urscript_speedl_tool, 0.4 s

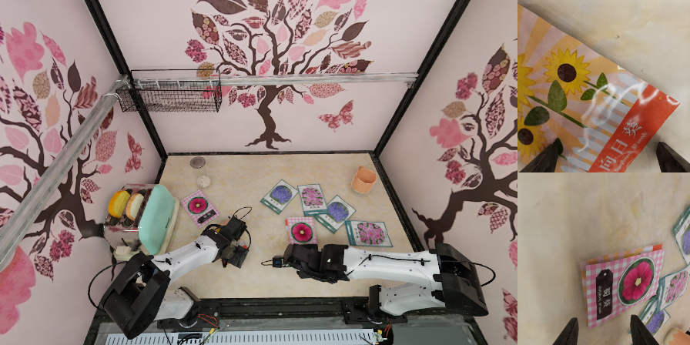R 145 797 293, -11 85 52, -3 -52 85, 45. L -109 863 328, 6 96 27, 90 6 -42, 83. Camera 881, 0 76 65, 100 1 0

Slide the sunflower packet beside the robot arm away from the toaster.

speedl(in_tool([0.000, 0.000, 0.000, 0.00, 0.00, 0.00]), a=5) # right
rq_move(132) # right
speedl(in_tool([0.009, -0.039, -0.012, 0.19, 0.03, -0.15]), a=5) # left
rq_move(28) # left
